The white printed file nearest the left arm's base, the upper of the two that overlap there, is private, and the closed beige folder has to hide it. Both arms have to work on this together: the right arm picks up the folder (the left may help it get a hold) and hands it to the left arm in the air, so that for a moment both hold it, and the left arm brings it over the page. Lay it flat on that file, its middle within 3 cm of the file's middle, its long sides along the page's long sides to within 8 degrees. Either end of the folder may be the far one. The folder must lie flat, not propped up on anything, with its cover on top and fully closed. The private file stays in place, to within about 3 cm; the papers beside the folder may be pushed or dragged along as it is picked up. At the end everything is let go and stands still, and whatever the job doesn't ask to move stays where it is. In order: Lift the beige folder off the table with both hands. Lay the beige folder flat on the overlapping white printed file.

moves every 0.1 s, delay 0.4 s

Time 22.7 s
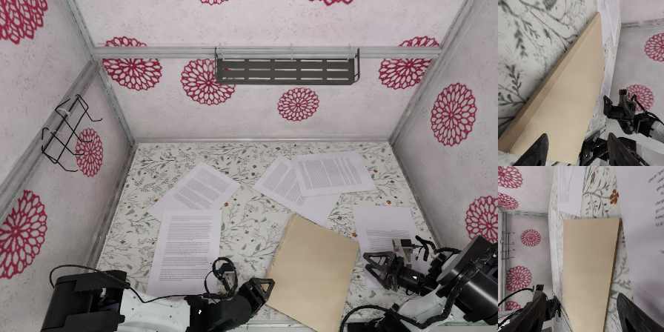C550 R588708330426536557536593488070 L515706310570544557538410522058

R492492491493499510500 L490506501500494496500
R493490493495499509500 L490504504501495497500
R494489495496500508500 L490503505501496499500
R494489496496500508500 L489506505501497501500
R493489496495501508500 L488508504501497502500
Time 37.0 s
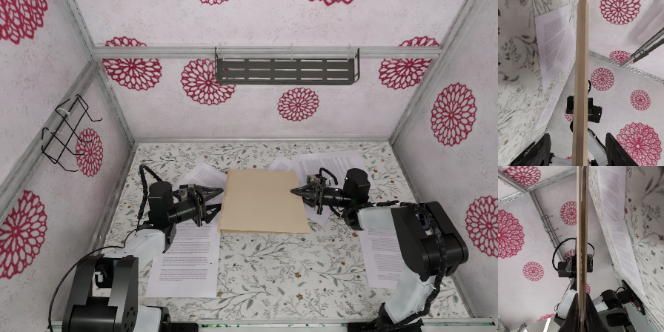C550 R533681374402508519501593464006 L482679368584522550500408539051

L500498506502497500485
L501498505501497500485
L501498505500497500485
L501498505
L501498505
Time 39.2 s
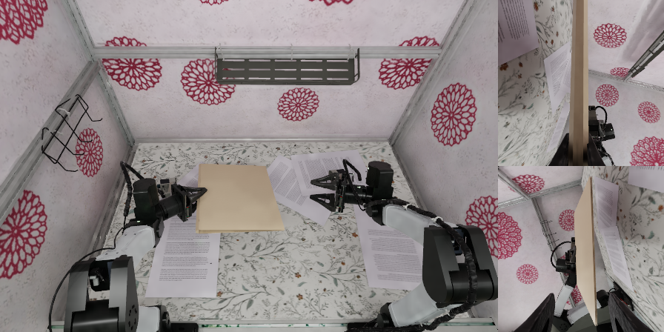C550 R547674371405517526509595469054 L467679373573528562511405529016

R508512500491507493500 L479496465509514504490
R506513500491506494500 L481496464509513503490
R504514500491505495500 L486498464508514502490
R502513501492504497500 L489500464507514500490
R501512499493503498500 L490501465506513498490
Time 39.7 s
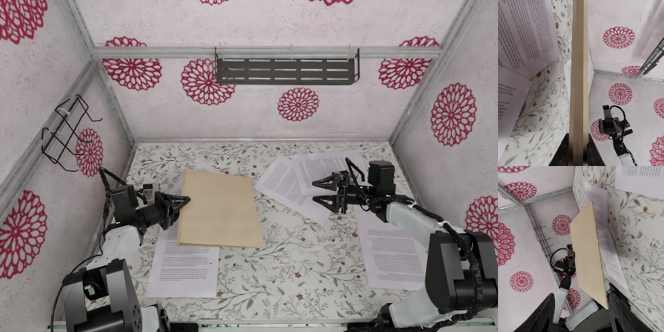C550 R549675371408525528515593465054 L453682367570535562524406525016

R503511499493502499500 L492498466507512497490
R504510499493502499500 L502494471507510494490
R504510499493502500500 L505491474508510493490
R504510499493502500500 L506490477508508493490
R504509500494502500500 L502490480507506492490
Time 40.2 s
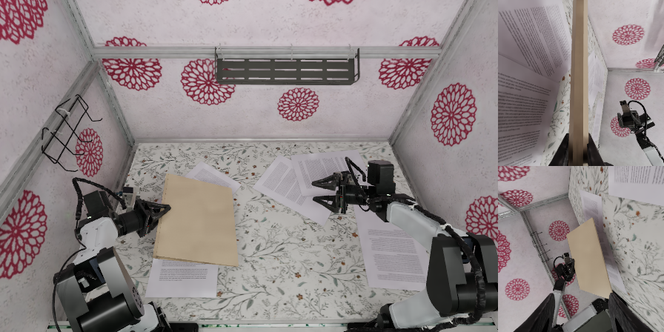C550 R549675371410530531517591463054 L439685360567542560540410519016

R503508499494502500500 L502490482507505492490
R502507500496501500500 L507489484505504490490
R502506500497501500500 L509490486505504490490
R502505500 L509490486504503490490
R502505501 L507491487504502490490
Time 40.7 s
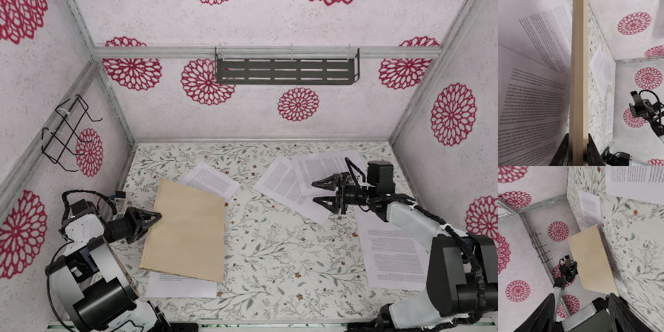C550 R549676371410531531517590460054 L433687355568545558549413511016

R501505500 L506492487504502491490
R500504500 L506493487504501491490
R500503500 L508492488503501490490
R500503499 L510490489502501489490
R500502499 L512490490501501488490
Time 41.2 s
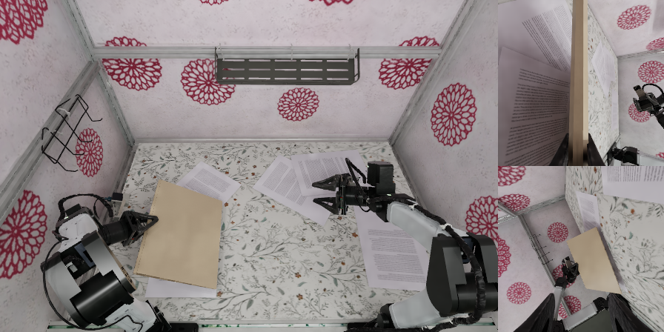C550 R549677371410531531517589458054 L431688354568545557552415505016

L512489490500500488490
L512488491500499488490
L512488491500499488490
L512488491500499488490
L513489493500499488490
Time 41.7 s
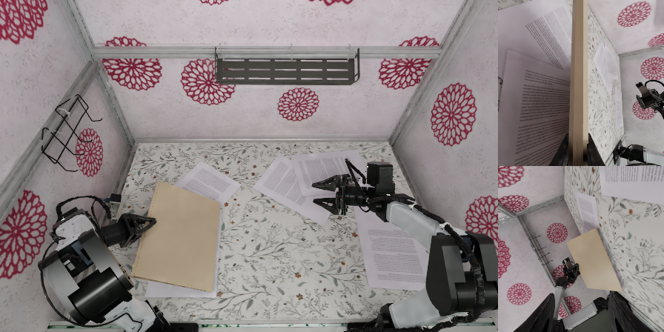C550 R549678371410532531517589457054 L429689353568545557554416501016

L512489494500499489490
L511491496500499490490
L508492497500499492490
L505494499501500495490
L502496500
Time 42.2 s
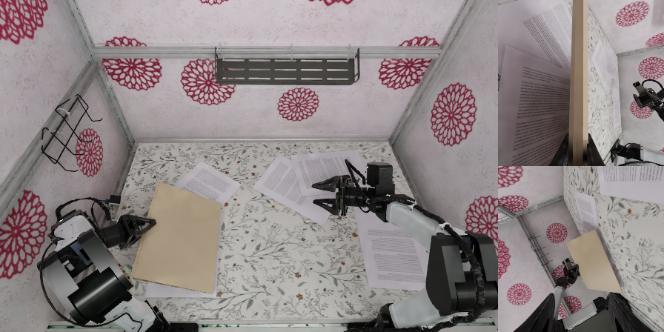C550 R549678370410532530517589457054 L430689351570544557552415502016

hold
hold
hold
L499502501
L499502501
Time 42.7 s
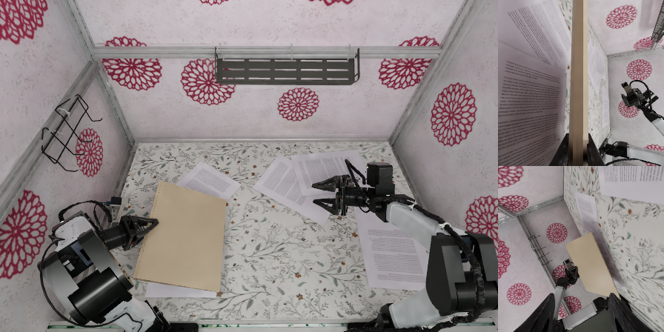C550 R549678371410532531517589457054 L433686350573537558544410502016

L499501501
L499501501
L499501501
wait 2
L498511498500499502490
L498520495501498503490
L498528491501498503490
L497532490501498503490
L496523494501499504515
L497516497501500504515
L497515498500500505525
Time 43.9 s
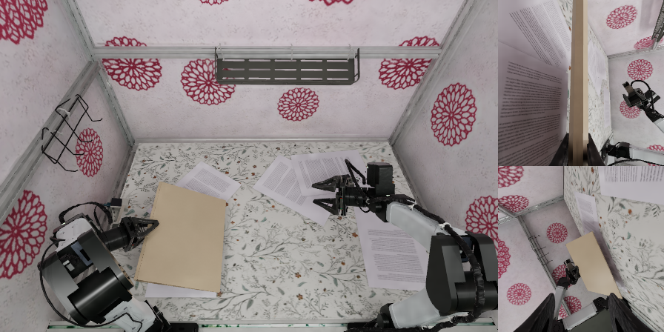C550 R549678371410532531517589457054 L433689350572537559545411501016

L496519498500500507513
L495526497499500509515
L493531497498500510508
L493536497497500512512
L492539497496500514508
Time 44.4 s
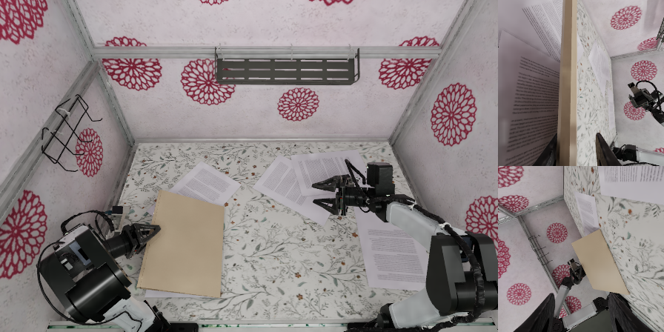C550 R549678371410532531517589457054 L432694348570537561546411500038

L493540497496500516507
L492541498496500517500
L491538498496500517500
L489534499496500517500
L487527499496500516500
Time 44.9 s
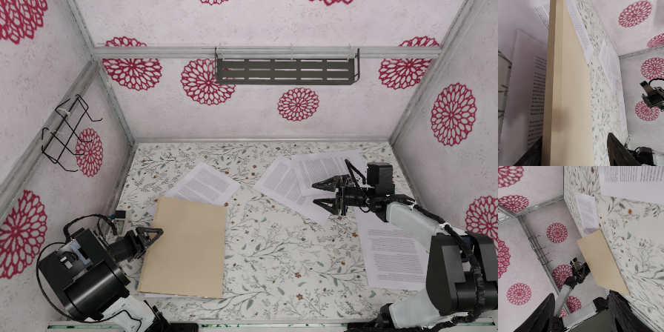C550 R549678371410532531517589457054 L431702348567541562553415499057

L486522499496500515500
L484517498496500512500
L482514497496500509500
L478512497497500507500
L473509498498501507500
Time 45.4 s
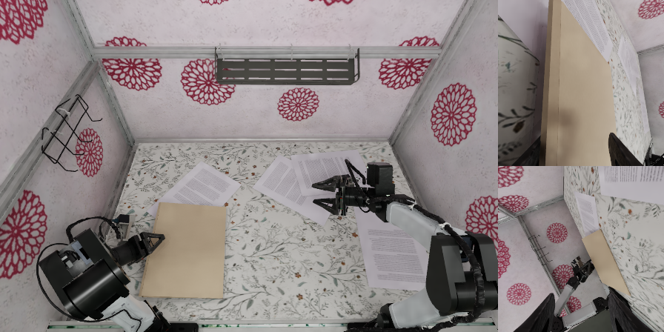C550 R549678371410532531517589457054 L429710348560550562564423499059

L477498498498501507500
L484489497498502506500
L493476495496502505510
L498465495496502505510
L502458495497501506514
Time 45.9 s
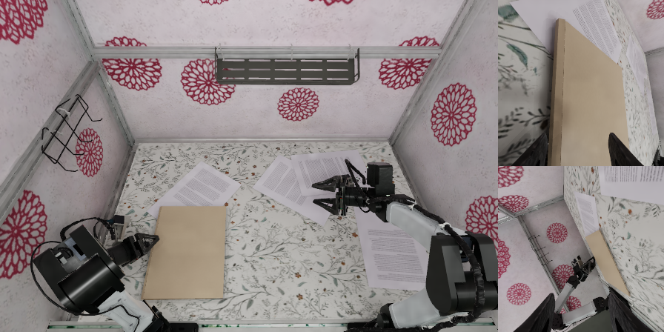C550 R549678371410532531517589457054 L423712348558553562567426501059

L506458494496501505509
L506476493494501503505
L504492493493500501500
L500504494493500501500
L498507495494500502500
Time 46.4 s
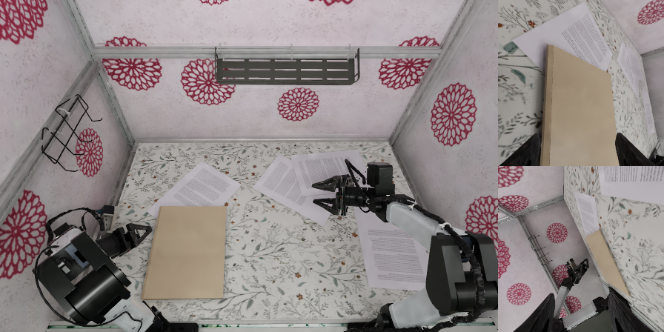C550 R549678371410532531517589457054 L421698349556553563570428498075

L497507497495500503500
L496507498495500504500
L495507498496500504500
L496506498497500504500
L497504499498500503500
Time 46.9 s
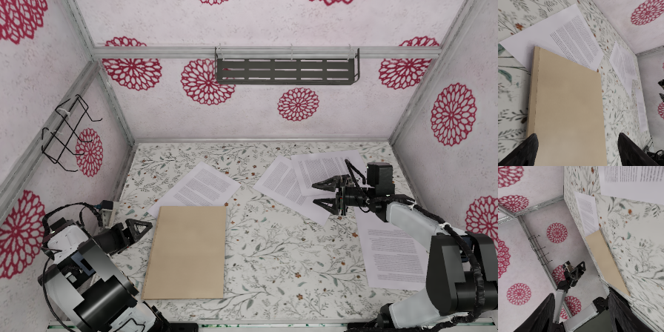C550 R549678371410532531517589457054 L423692348558553562568427499077

L498503500
hold
hold
hold
hold
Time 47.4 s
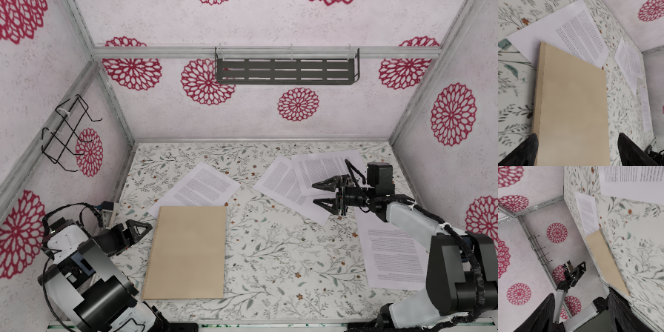C550 R549678371410532531517589457054 L422694347556557560570429502077

hold
hold
hold
hold
hold
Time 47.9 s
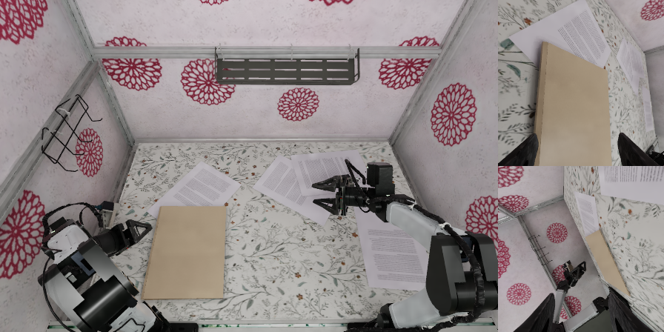C550 R549678371410532531517589457054 L422694347555558560571430502077

hold
hold
hold
hold
hold
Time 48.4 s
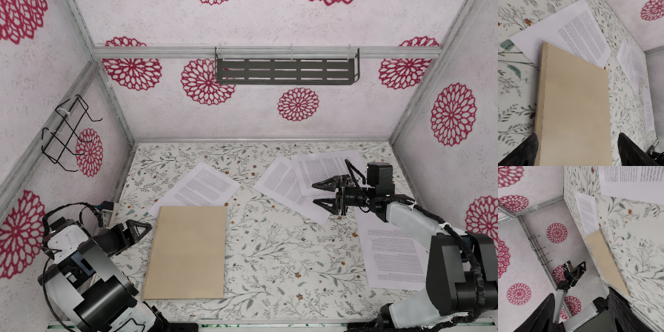C550 R549678371410532531517589457054 L421694347555558560571430502077

hold
hold
hold
hold
hold
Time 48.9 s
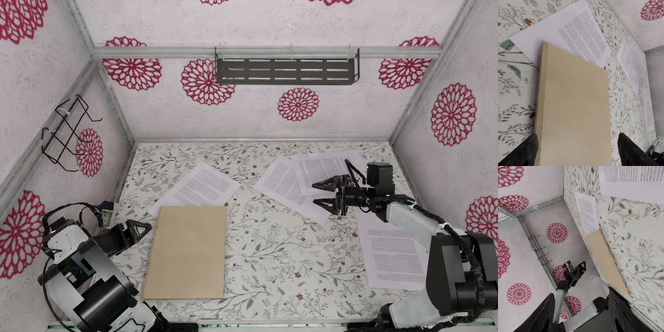C550 R549678371410532531517589457054 L421694347555558560571430502077

done
